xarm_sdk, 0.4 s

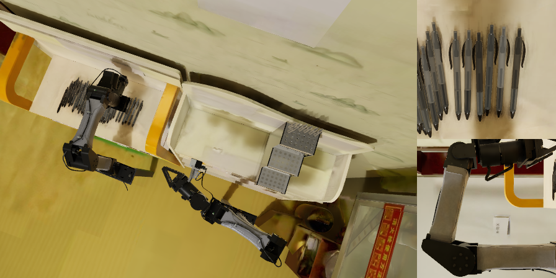R 95 24 336, 38 93 0, 0 0 -100, 45. L 295 356 156, 12 0 -99, 2 -100 0, 64. Camera 112 -140 1508, 13 5 -99, 36 -93 0
right.set_servo_cartesian([94.6, 24.3, 336.3, -90.1, -0.3, -22.3])
right.set_gripper_position(414)
left.set_servo_cartesian([295.1, 355.6, 156.3, -180.0, -7.0, 1.4])
left.set_gripper_position(594)

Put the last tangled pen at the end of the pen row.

finish()
